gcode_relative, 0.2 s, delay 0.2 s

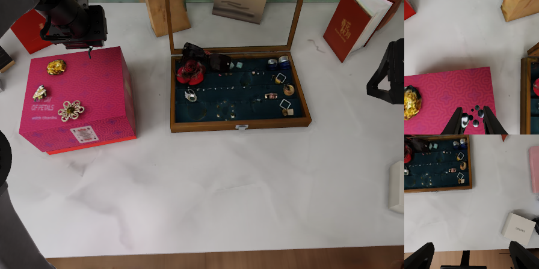R 275 -272 305, 44 0 -90, 0 -100 0, 92. L 511 242 175, 48 5 -87, 11 -99 1, 26. Camera 56 -2 559, 49 1 -87, 1 -100 0

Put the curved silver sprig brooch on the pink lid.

T2 G91 G1 X0.0 Y2.7 Z-9.2 A-0.2 B0.9 C-0.1 S23.5
